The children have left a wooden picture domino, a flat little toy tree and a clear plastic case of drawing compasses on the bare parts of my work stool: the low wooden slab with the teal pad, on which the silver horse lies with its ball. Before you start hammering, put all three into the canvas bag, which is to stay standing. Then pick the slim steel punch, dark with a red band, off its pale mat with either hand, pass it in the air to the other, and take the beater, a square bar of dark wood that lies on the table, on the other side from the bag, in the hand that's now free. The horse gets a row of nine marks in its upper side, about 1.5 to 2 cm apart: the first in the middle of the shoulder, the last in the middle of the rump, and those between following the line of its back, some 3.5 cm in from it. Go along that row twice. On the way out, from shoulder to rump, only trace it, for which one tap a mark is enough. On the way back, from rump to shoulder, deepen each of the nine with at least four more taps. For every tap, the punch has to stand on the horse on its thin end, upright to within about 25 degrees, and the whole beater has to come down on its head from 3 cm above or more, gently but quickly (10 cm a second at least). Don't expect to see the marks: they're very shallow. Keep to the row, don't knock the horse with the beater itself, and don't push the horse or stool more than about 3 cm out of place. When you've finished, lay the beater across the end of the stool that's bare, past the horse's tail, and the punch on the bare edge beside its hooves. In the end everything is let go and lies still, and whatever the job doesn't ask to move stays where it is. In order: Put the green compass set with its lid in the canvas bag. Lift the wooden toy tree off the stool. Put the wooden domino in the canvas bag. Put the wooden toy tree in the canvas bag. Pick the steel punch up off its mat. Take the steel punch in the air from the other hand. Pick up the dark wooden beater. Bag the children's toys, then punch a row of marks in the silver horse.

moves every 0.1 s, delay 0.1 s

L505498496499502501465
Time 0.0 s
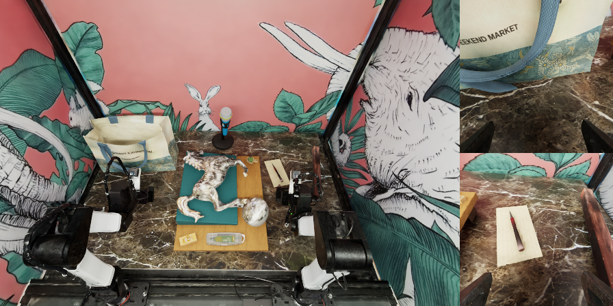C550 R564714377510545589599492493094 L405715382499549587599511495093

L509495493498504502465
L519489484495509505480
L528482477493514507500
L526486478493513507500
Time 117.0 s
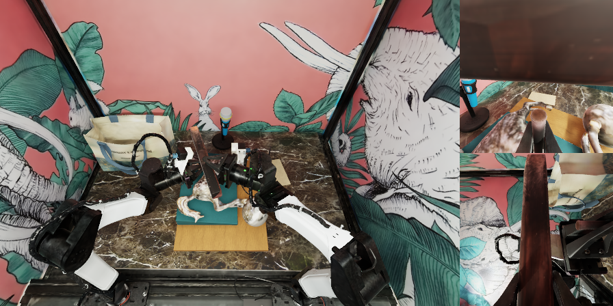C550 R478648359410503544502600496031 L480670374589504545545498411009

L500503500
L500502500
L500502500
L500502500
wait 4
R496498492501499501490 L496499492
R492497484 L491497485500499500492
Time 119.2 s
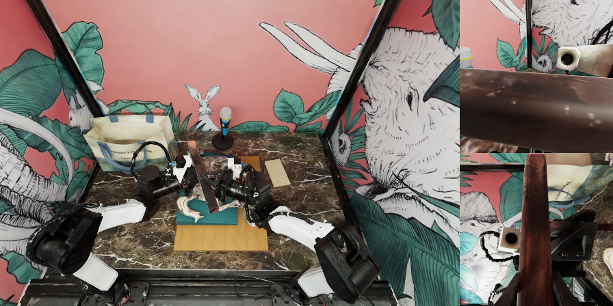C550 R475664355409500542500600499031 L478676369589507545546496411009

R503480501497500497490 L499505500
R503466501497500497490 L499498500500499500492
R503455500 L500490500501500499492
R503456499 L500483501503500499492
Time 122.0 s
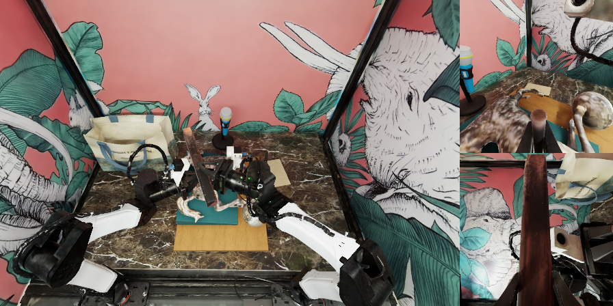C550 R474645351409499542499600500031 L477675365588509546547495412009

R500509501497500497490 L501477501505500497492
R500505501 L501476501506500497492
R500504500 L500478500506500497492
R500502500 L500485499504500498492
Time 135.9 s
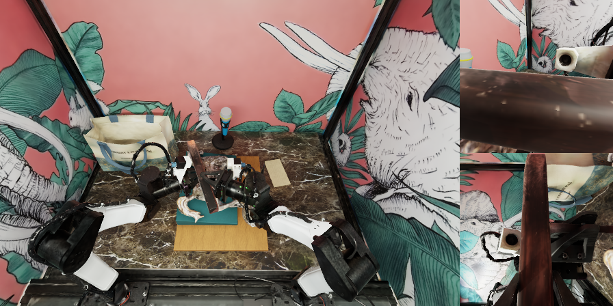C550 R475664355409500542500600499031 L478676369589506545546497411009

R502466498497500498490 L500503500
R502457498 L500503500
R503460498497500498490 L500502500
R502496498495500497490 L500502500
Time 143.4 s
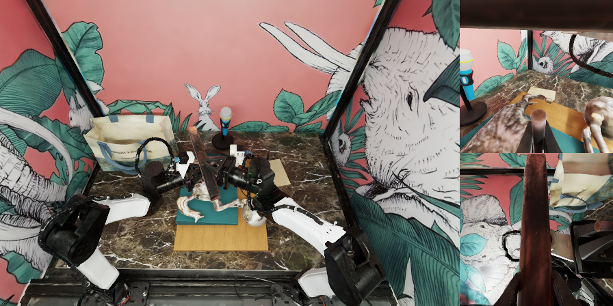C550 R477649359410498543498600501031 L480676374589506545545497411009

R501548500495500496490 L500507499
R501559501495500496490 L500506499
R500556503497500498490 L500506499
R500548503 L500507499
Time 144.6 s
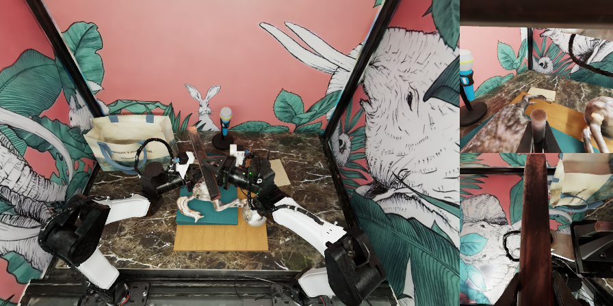C550 R477649359410498543498600501031 L480676374589506545545497411009

R500549500494500496490 L500506499
R500559501495500496490 L500505500
R499556503497501498490 L500504500
R500548502 L500504500
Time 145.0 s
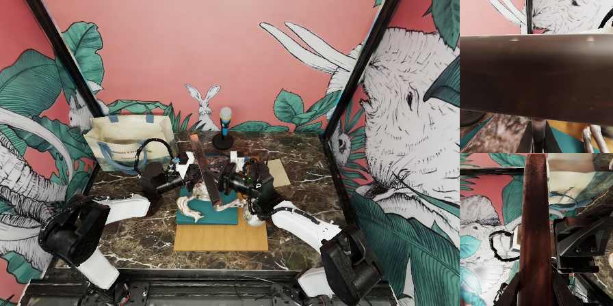C550 R477661358410503543502600496031 L480676374589505545545497411009

R500512502 L500504500
R500495502 L500504500
R500480502496500497490 L500504500
R500466502496500497490 L500504500
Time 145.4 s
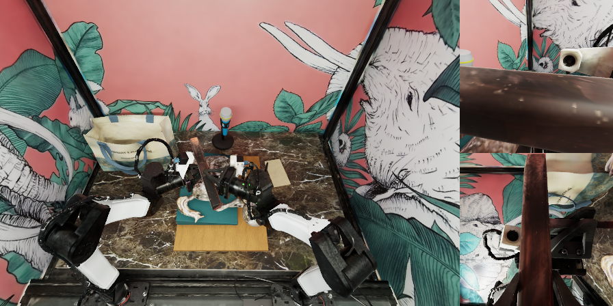C550 R477664358410500543499600499031 L480676374589505545545497411009

R501455501498500498490 L500504500
R502452500 L500504500
R502485500497501498490 L500504500
R502520500496501497490 L500504500
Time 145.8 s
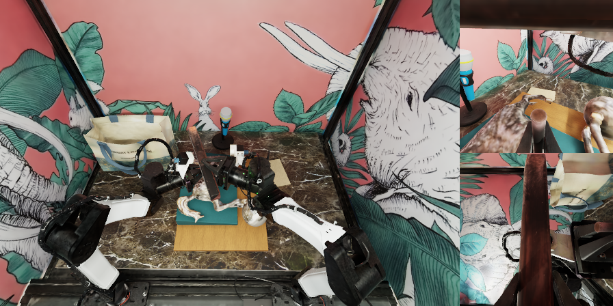C550 R477649359410498543498600501031 L480676374589505545545497411009

R501548500494501496490 L500504500
R500558501495501496490 L500504500
R499555502497500498490 L500504500
R500548503 L500504500
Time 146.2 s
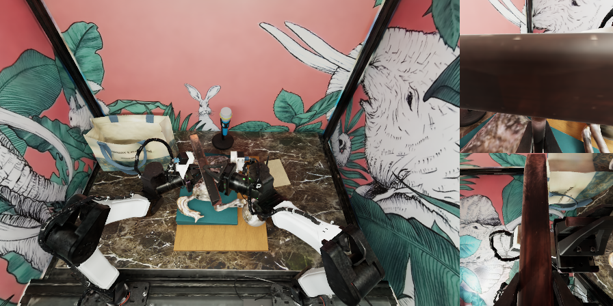C550 R477661358410503543502600496031 L480676374589505545545497411009

R500512502 L500504500
R501495502 L500504500
R501480502496501497490 L500504500
R501466502496501497490 L500504500
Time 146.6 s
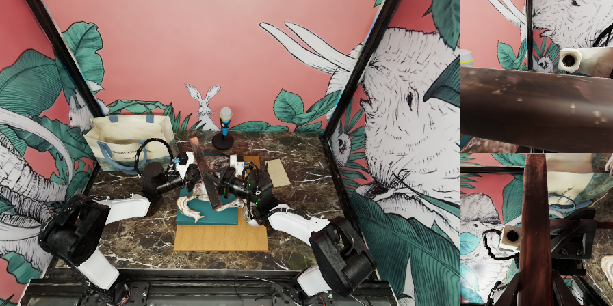C550 R477664358409500542499600499031 L480676374589505545545497411009

R501454501497501498490 L500504500
R501451500 L500504500
R501485500497501498490 L500504500
R501521500496500497490 L500504500
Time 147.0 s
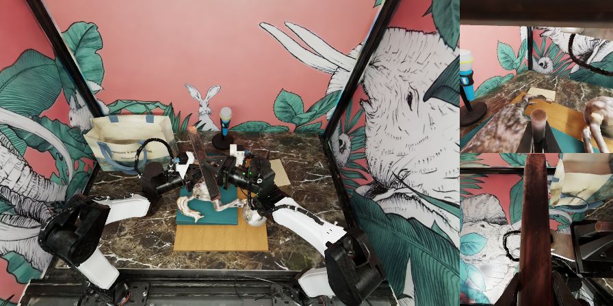C550 R477649359410498543498600501031 L480676374589505545545497411009

R501549501494501496490 L500504500
R500560501495500496490 L500504500
R499556503497501498490 L500504500
R500548502 L500504500
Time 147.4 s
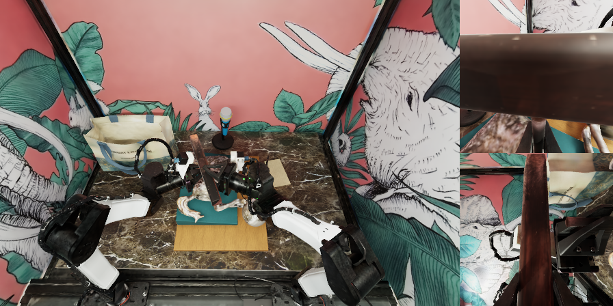C550 R477661358410503542502600496031 L480676374589505545545497411009

R500512502 L501504500
R500495502 L501504500
R500483502495501497490 L500504500
R500481502496501497490 L500504500
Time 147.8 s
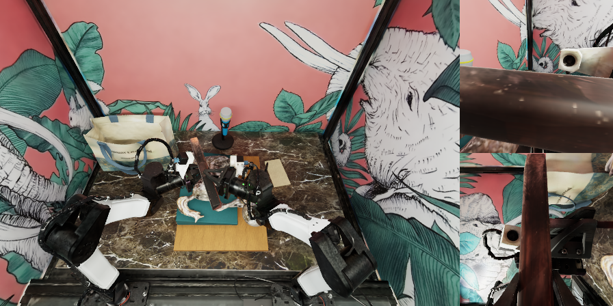C550 R477664358409500542499600499031 L480676374589505545545497411009

R501462501497501498490 L501489500501500500492
R501448501 L501474500502500499492
R501458501 L501474500
R502475499 L500475499504500498492
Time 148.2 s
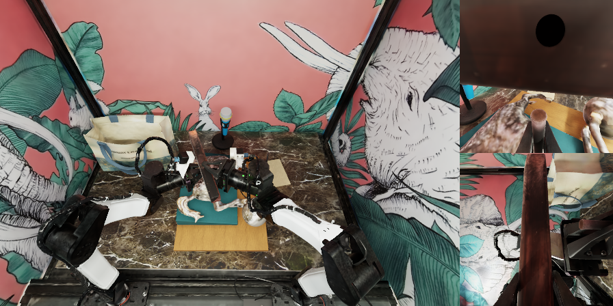C550 R477652359410500543500600499031 L480677374589508544545495411009

R502499499496501497490 L500475500506500497492
R500512502494501496490 L501475501508500497492
R500509502496501497490 L501475501508500496492
R500505502497501498490 L500474501508500496492
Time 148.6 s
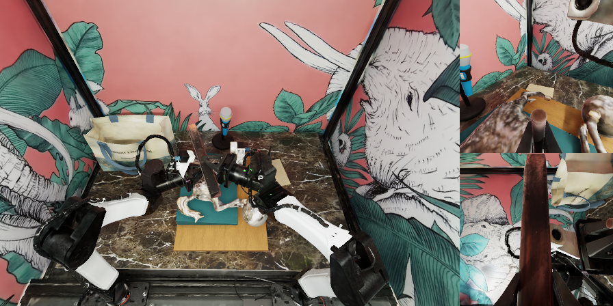C550 R477647358410500543500600499031 L480677373589510544545494411009

R500503502 L500475501508500496492
L500476500507500497492
R500498502 L500477501508499497492
R500496501 L500477502508499496492
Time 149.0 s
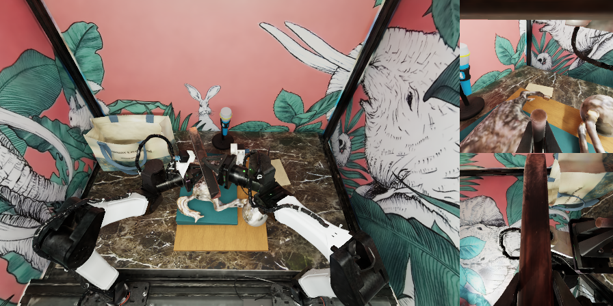C550 R477649358410504543502600495031 L480677373589511543544493411009

R500496501 L500477502508499496492
R500496501 L501477502508499496492
R500497500 L500479502508499496492
R500498500 L500483502507499497492
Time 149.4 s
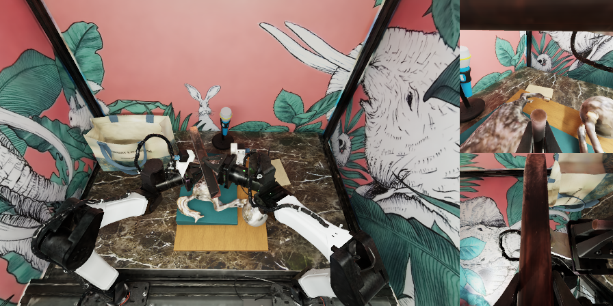C550 R477649359410503543502600496031 L480674373590509544544495410009

L500490502504499498492
L500497501
hold
L500502501
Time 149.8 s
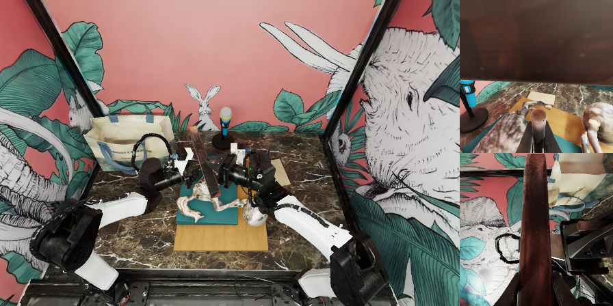C550 R477649359410503544502600496031 L480670373590504544544499410009

L500503501
L500503501
L500503501
L500503500
L500503500
L500503500
L500502500
L500503500
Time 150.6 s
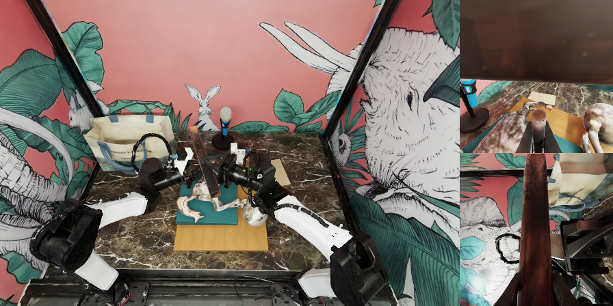C550 R477648359410503544501600496031 L480670374589504545545499411009

L500502500
L500503500
R504500507 L505501507499501501492
R509500514500501500490 L510500515499502501492
R508501514 L509510514
R505503509 L506526509
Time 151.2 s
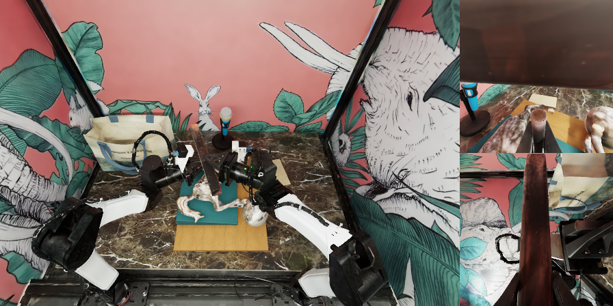C550 R479647361411502545501600497031 L481668376589503545545499411009

R500504501 L503538501494502503492
R499504499 L501538498493502503492
R499518499 L501528496495502503492
R499533500 L501519496497502502492
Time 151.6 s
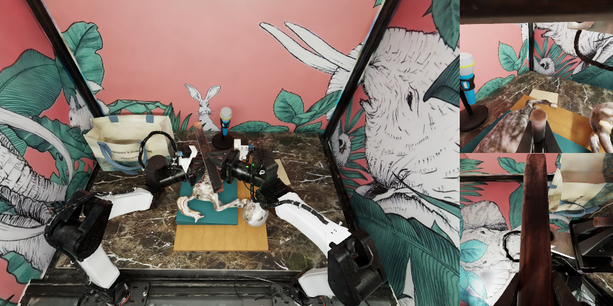C550 R480647363411502545501600497031 L482675378589507544545496411009

R499548499 L501514496498502501492
R500559499497500498490 L501513496
R501558499 L501511496
R502551498 L501510496500502500492
